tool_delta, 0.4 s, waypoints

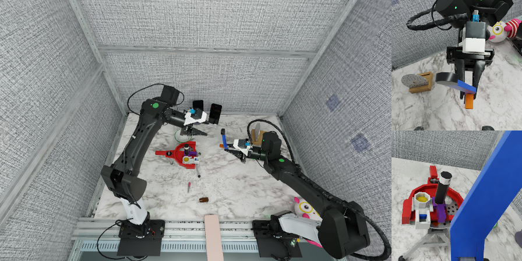R 161 633 395, -91 23 34, 25 -32 91, 18. L 50 503 405, 92 37 -8, -21 31 -93, 44. Camera 882, 2 79 62, 100 -2 0

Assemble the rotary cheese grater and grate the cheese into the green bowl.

R499495503504499499482 L500500500500500500499
